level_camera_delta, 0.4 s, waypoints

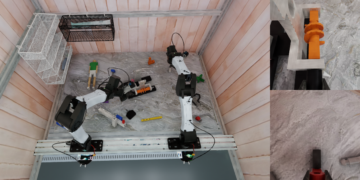R 344 925 737, 53 78 34, 57 -3 -82, 19. L -32 881 468, 72 64 26, 30 4 -95, 20. Camera 966, -1 87 49, 100 1 0

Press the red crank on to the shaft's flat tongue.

R483443464513503507481 L500500500500500500480
